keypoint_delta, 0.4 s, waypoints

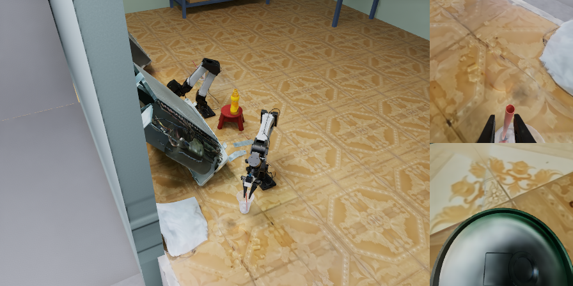R -381 1406 2110, -76 65 -1, -1 0 100, 84. L 163 1287 1130, -26 66 -71, -94 -1 34, 22. Camera 1460, 0 64 77, 100 0 0

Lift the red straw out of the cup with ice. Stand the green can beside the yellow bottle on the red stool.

R489496500489485516488484482 L496500492514494490483494501
